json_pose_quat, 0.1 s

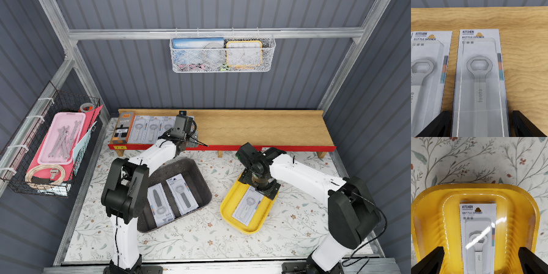R 281 -151 93, 16 -13 -98, -59 -81 1, 86. L 520 137 116, 71 -3 -70, -5 -100 0, 75. Camera -107 54 902, 62 -1 -78, -2 -100 -1
{"right": {"position": [0.281, -0.151, 0.093], "rotation": [0.038, 0.946, -0.307, 0.095], "gripper": 0.086}, "left": {"position": [0.520, 0.137, 0.116], "rotation": [0.008, 0.923, -0.024, 0.384], "gripper": 0.075}}

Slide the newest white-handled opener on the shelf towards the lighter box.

{"right": {"position": [0.293, -0.152, 0.064], "rotation": [0.031, 0.947, -0.305, 0.097], "gripper": 0.087}, "left": {"position": [0.530, 0.135, 0.122], "rotation": [-0.037, 0.922, -0.036, 0.383], "gripper": 0.082}}
